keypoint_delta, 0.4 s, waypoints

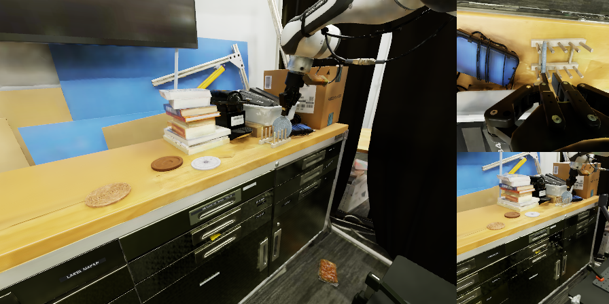R 244 153 799, -18 98 12, -77 -7 -64, 15. Camera 626, -2 38 92, 100 4 0

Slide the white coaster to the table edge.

R458481466536506519467497461
